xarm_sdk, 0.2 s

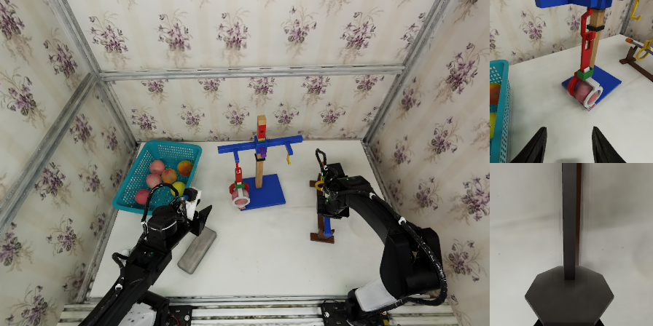R 306 -265 95, 17 -3 -98, -16 -99 0, 20. L 290 166 203, 81 -48 -35, -51 -86 0, 45. Camera -113 27 923, 63 0 -78, -2 -100 -1
right.set_servo_cartesian([306.2, -265.1, 95.1, -180.0, -10.2, -9.2])
right.set_gripper_position(179)
left.set_servo_cartesian([289.7, 165.9, 203.2, 179.4, -69.6, -30.0])
left.set_gripper_position(402)

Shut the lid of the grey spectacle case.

right.set_servo_cartesian([306.4, -265.8, 96.6, -180.0, -10.0, -9.5])
right.set_gripper_position(78)
left.set_servo_cartesian([289.7, 165.9, 203.2, 179.6, -69.6, -30.2])
left.set_gripper_position(393)
